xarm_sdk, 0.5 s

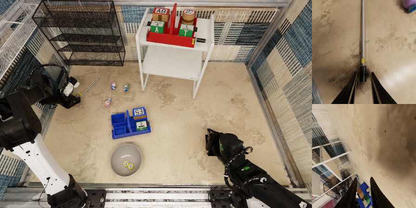R 254 -229 61, 81 14 -58, -59 13 -80, 30. L 463 441 19, 46 -28 -84, -50 -86 2, 28. Camera -2 0 744, 52 1 -86, 0 -100 -1
right.set_servo_cartesian([254.1, -229.1, 61.4, -125.9, 10.9, -87.7])
right.set_gripper_position(269)
left.set_servo_cartesian([463.2, 440.6, 18.6, 178.9, -32.3, -29.6])
left.set_gripper_position(254)

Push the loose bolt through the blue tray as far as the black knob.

right.set_servo_cartesian([254.0, -229.0, 61.2, -125.9, 10.8, -87.7])
left.set_servo_cartesian([464.3, 442.2, 14.9, 179.5, -31.7, -29.1])
left.set_gripper_position(255)
